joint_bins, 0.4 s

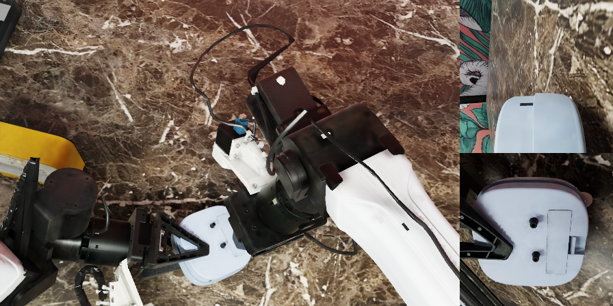R joints 40 112 91 -69 -26 1, 227 -5 110, -29 33 -90, 57 -69 -44, 13. L joints -28 99 12 57 47 104, 201 55 46, 16 -93 -34, -24 30 -92, 38. Camera 124 -13 754, 30 8 -95, 25 -97 0

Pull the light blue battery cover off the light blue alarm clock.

128 128 128 128 128 128 33 128 140 127 142 128 128 58
